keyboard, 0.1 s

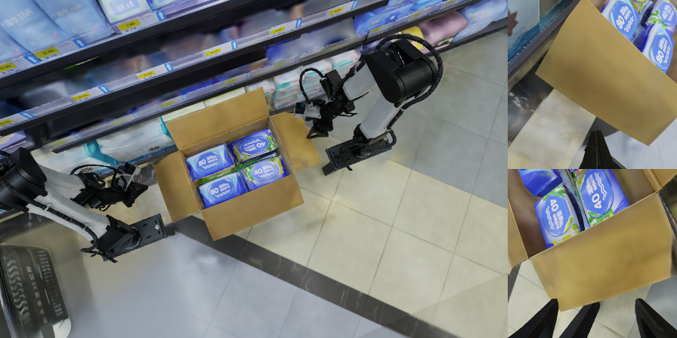R 204 1022 339, -48 85 -23, 3 27 96, 75. L -406 1066 120, 61 74 29, 73 -39 -56, 0. Camera 1251, 0 98 18, 100 0 0

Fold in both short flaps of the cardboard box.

R> d14 f12 w11 k5 e5 j2 L> a2 r3 w1
